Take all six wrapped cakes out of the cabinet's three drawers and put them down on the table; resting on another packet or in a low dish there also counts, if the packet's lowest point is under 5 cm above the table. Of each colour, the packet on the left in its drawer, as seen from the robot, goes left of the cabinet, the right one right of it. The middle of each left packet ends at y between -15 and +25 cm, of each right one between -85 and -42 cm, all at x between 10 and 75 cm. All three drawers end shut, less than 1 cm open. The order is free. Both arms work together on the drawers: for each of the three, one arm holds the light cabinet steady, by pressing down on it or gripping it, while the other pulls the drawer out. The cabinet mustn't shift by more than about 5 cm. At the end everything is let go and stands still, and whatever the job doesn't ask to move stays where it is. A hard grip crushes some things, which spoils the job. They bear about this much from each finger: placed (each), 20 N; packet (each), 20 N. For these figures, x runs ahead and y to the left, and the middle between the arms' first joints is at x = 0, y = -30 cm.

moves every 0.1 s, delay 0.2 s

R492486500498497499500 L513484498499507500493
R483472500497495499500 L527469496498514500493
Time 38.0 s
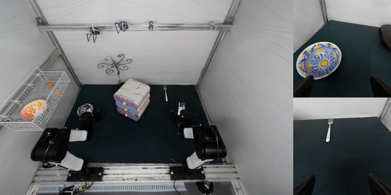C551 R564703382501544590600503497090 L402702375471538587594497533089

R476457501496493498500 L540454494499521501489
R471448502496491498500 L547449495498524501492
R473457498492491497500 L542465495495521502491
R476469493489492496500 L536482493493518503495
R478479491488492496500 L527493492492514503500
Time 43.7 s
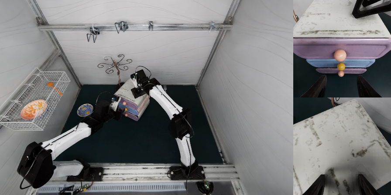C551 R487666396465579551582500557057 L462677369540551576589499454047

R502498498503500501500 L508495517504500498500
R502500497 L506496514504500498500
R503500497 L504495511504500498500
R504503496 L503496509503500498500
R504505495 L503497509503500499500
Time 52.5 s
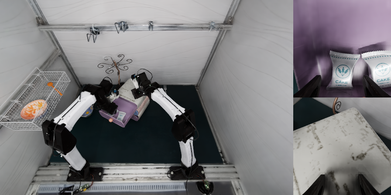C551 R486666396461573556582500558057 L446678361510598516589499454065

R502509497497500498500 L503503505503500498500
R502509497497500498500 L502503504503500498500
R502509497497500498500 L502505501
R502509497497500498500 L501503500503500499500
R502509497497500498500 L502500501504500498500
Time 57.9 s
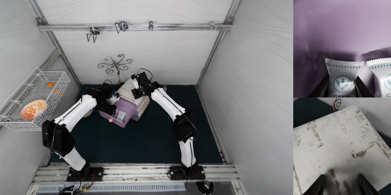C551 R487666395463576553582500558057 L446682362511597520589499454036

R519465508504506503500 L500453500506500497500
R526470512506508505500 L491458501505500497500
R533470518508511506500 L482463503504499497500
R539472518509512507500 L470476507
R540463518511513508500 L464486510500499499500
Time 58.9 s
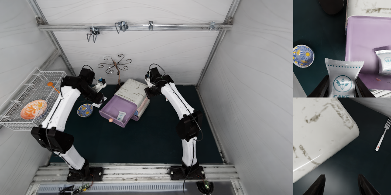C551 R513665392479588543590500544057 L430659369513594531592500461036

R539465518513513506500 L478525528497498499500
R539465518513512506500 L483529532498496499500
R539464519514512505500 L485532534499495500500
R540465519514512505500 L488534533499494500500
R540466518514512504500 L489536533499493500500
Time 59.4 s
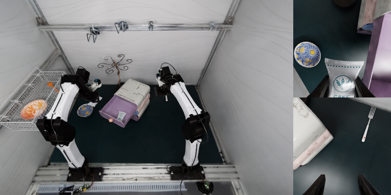C551 R530666393486589543595500531057 L420668376510596524594499466036

R540467518514511504500 L489540531499491501500
R540467518514511503500 L489542530499490501500
R541467518514511503500 L490545526499490501500
R541467518514511502500 L490549524498491501500
R527467518515507502500 L490552520499493501500
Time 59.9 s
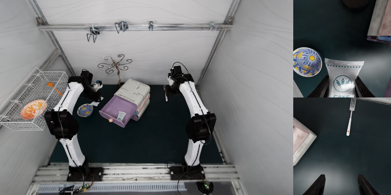C551 R548666394494591542599499517057 L417680385508597522596498472036

R513466518516504502500 L491552518500495501500
R503465518516501502500 L492552515501496501500
R499465518517500502500 L494551515502497501500
R499464519517500502500 L495552513502498500500
R499464520517501502500 L495553511
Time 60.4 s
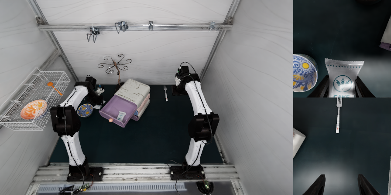C551 R557667394497592540600499509057 L415697389506598520597498477036

R499466520517501502500 L495553510
R499470520515500502500 L496553509
R499479517512500502500 L496545509
R498489514508500501500 L496538508
R498497510504500501500 L496526508
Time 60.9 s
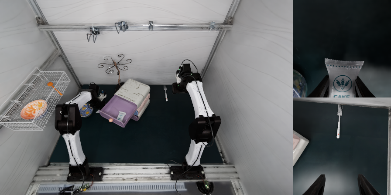C551 R557660396496587549600499509057 L415715390506598520598498478036

R500501505 L496519506
R501503502 L496514503501498500520
R500503501 L496514501499498500520
R500504500 L497513498498498500512
R500504499 L497512498
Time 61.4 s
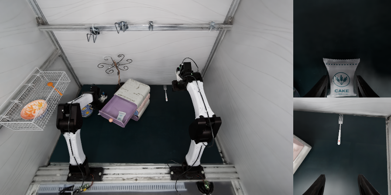C551 R556657399495584554600500509057 L415719392506597523598499478049

R500504499 L497496498
R500504499 L497480498
R500504499 L498466499
R500504499 L498467501
R500504499 L498461499
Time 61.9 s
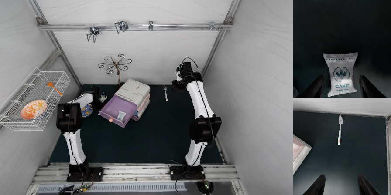C551 R556657399495584554600500509057 L414718391506598521598498478055

R500504499 L498455494
R500504499 L499445494
R500504499 L499453496
R500504499 L500453491502499500500
R500504499 L501455486501500500500
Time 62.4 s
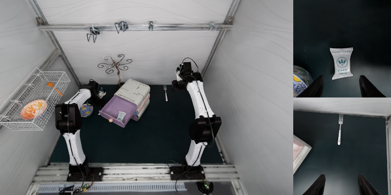C551 R556657399495584554600500509057 L414706392506598520598498478055

R501504500 L502451483
R500504500 L502457488
R500503500 L504456485503502500507
R500503500 L505457480503503500507
L507453476503504500500
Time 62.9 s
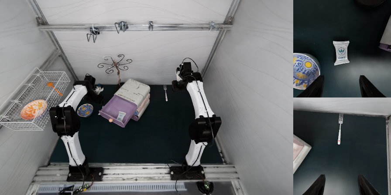C551 R556657398495584554600500509057 L414692389506597521598499479057

L505460482503503500500
L508459481504504501505
L510461477503505501505
L512458472503506500500
L509464479504505500500
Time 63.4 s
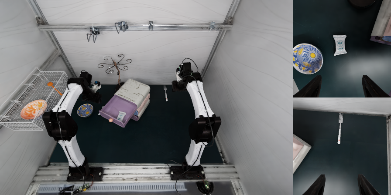C551 R556658398495585553600500509057 L415679382506597523597499477065

L513465478505505500500
L519468475504505500500
L528472471502505500500
L532475468501504500500
L535483469499502500500
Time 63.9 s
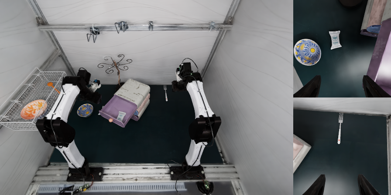C551 R556658398495585553600500509057 L421668374508596526596500472066

L535491471498501501500
L536499473497500501500
L535503474496499501500
L535503476497498501500
L535502477
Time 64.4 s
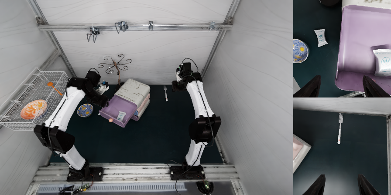C551 R556658398495585553600500509057 L437663364510596525593500464066

L532501478499497500500
L521499484500497500500
L516499487500497500500
L513499488500497501500
L513500489
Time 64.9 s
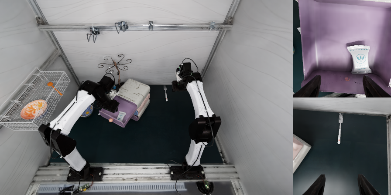C551 R556658398495585553600500509057 L451665357510597521593499462066

L513500489
L510500491
L507500492
L506501493500499501500
L505501493
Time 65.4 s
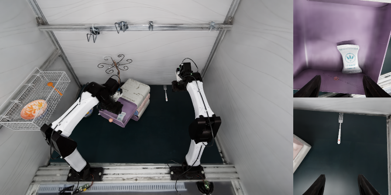C551 R556658398495585553600500509057 L457665354509597521593499463066

L505501494
L505502494
L503502495
L501501496
L499501498
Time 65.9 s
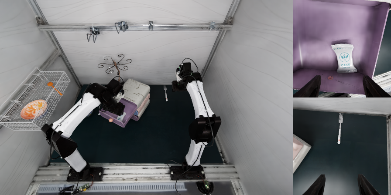C551 R556658398495585553600500509057 L460665352509597521593499463066

hold
L499501498
hold
hold
hold
L499498500
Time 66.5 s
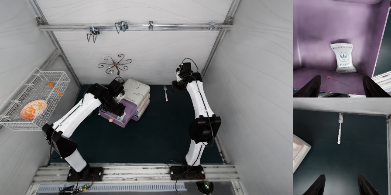C551 R556658398495585553600500509057 L460666352508598520593500464066

L500498500
L500498500
L500498500
L500498500
hold
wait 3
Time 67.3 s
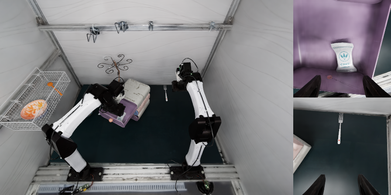C551 R556658398495585553600500509057 L460666352508597521593500464066

L504508504498500500500
L507518508496500501500
L509527511495500502500
L510534513494500502500
L508531511495500502500
L507529508496500501500
L505525507
L505525506
L504523506
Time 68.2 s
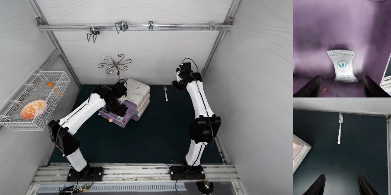C551 R556658398495585553600500509057 L462673354506598518593501464066

L504520504
L503518502
L502517500
L501514500
L500511500
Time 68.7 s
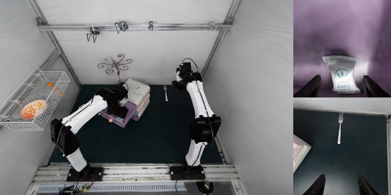C551 R556658398495585553600500509057 L462680354505599516593501464066

L501506501
L501503501
L502500501
hold
hold
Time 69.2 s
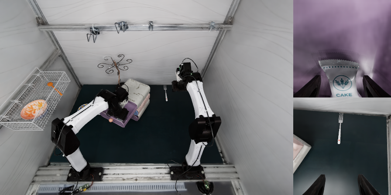C551 R556658398495585553600500509057 L462683354505599516593501464066

L501501499500500498490
L501501499500500498490
L501501499499501499484
L501500501500500499489
L500500501500500500494
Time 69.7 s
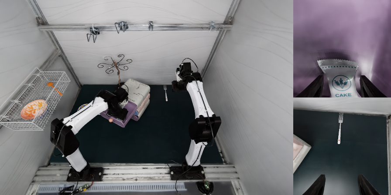C551 R556658398495585553600500509057 L462683354506599516593500464054

hold
hold
hold
L499500501500500500489
L500500501500500500489
L500500501500500500494
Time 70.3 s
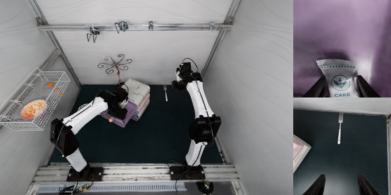C551 R556658398495585553600500509057 L463683354507599516593500464044

hold
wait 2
L500500500500500500504
hold
L500500500500500500495
L500500500500500500492
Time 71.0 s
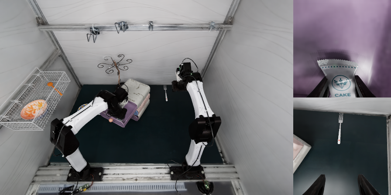C551 R556658398495585553600500509057 L462683354507599516593500464038

L500500500500500500495
hold
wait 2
L501486501502500499508
L501473503504500498500
L502452503507500497500
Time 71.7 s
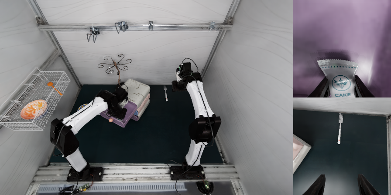C551 R556658398495585553600500509057 L462683354507598516593499464035

L501440500508500496500
L507447490506501497500
L513459481504501499500
L522479472
L528491469499500501500
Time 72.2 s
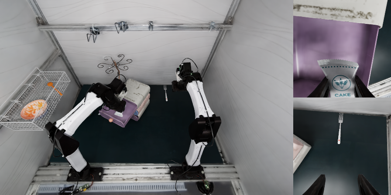C551 R556658398495585553600500509057 L466664357514595527593497463035

L530500471
L530504474499498501500
L532507478
L534510481500497501500
L536515485500497501500
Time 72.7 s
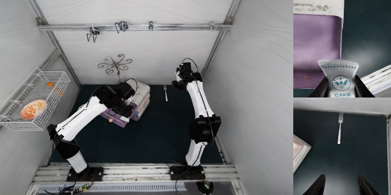C551 R556658398495585553600500509057 L478659345517595527591496458035

L538518488500498501500
L539520491500499501500
L540521493500500501500
L540523494500501501500
L540525495499501502500
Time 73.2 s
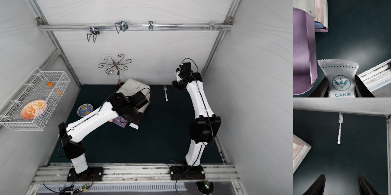C551 R556658398495585553600500509057 L492665337516596524589496455035

L540526495499501502500
L540527495499501502500
L538528494499502502500
L538528493499502501500
L537530493499502501500
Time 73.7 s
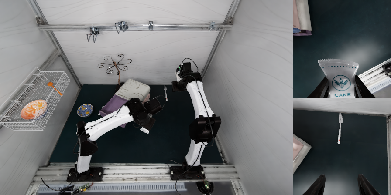C551 R556658398495585553600500509057 L508674334515597521587497451035

L536532492499502502500
L534537493498503502500
L531540493498503502500
L525544493498502502500
L522545494498501502500
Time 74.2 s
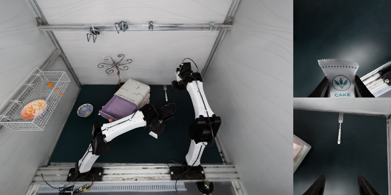C551 R556658398495585553600500509057 L521685332514597518585498447035

L518548494
L513554494498500503500
L508558494498499504500
L507556495498499503500
L505543495
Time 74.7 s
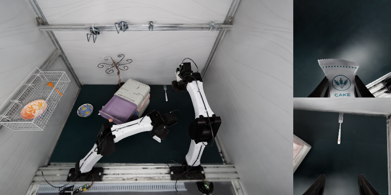C551 R556658398495585553600500509057 L526699331513598517584499445035

L505537496
L505533496499499501500
L503534495
L501535494498499503500
L499531494498499504500
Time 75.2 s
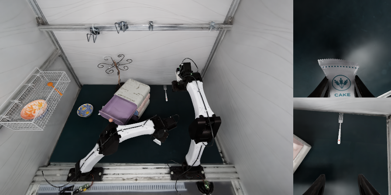C551 R556658398495585553600500509057 L528711332512598516584499445035

L499528494498499503500
L498526494498499503500
L497525494498499503500
L497525493498499503500
L497524493498499503500
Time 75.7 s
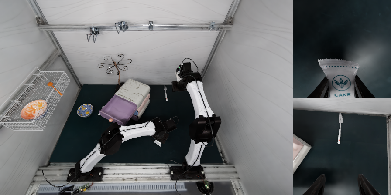C551 R556658398495585553600500509057 L528716332512598516584499445035

L497523493498499504500
L497521494498499504500
L496519494498499504521
L497516494499499503521
L497514494499499503512
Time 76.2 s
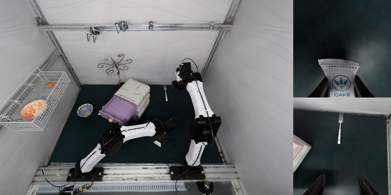C551 R556658398495585553600500509057 L528719332511598516584499445039

L497514494499499503500
L496513494499500503500
L496511495499500503500
L497506497
hold
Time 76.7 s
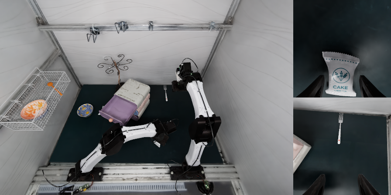C551 R556658398495585553600500509057 L528722331510598515584500446055

hold
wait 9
L496484499
L493469498
L491455497
L495455499
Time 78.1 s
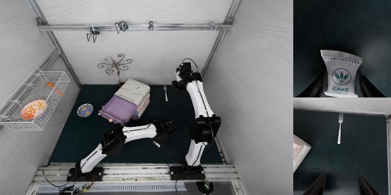C551 R556658398495585553600500509057 L527723330508599514584501446055

L498444501503500495500
L497440502504499494500
L494439501504499494500
L486441499506499493500
L480445496507499493500
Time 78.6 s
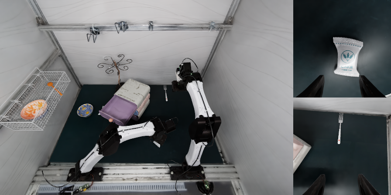C551 R556658398495585553600500509057 L523712329506599514584503446055

L470453493508499493500
L468459491508498493500
L468464492509498492500
L471465493509498491500
L472464494510498491500
